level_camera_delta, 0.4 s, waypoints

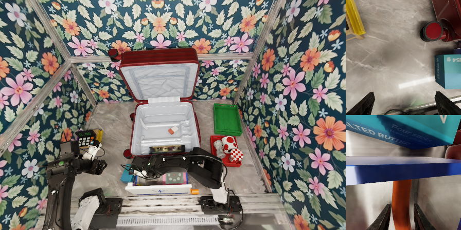R -140 867 298, -18 94 28, -3 -29 96, 34. L -395 740 294, 8 91 42, 98 1 -22, 83. Camera 897, -1 77 64, 100 2 0

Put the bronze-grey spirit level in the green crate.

R523385493500500500499 L500500500500500500501
